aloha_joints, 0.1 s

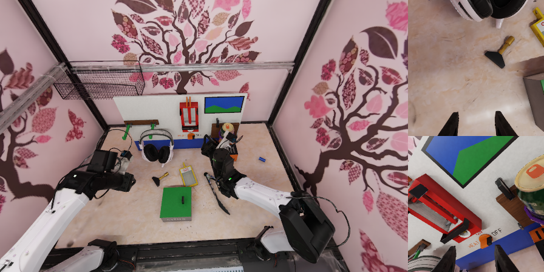R joints 35 82 44 35 27 46, 401 -113 256, 99 14 -6, 6 -72 -69, 42. L joints -11 64 58 -56 2 3, 259 244 172, 45 -12 -88, -26 -97 0, 38. Camera -73 -51 817, 66 -4 -75, -5 -100 1
[-0.193, 1.115, 1.013, -0.985, 0.043, 0.049, 0.41, 0.619, 1.434, 0.765, 0.612, 0.478, 0.797, 0.45]

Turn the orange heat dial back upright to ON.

[-0.193, 1.115, 1.013, -0.985, 0.043, 0.049, 0.42, 0.698, 1.658, 0.770, 0.937, 0.633, 1.137, 0.39]
